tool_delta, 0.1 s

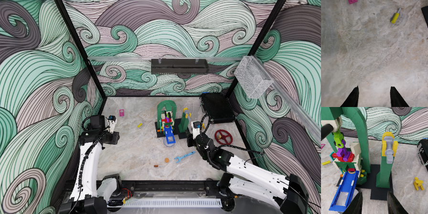R 174 683 392, -25 36 90, 96 2 26, 37. L -267 698 358, 6 88 46, 99 0 -13, 45. Camera 887, 0 76 64, 100 0 0

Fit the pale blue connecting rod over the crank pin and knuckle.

R462487494503480497501 L500500500500500500501
